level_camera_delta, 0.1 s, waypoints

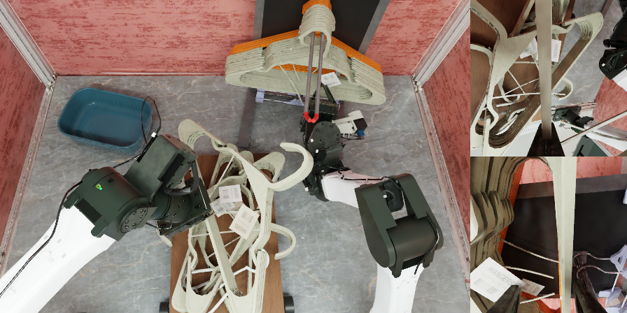R 214 737 546, 14 -3 99, -7 100 4, 55. L -50 655 214, 48 86 17, 81 -51 28, 5. Camera 913, 1 89 45, 100 -1 0

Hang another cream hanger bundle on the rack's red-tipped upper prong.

R494521462491498496501 L521468507518521476495
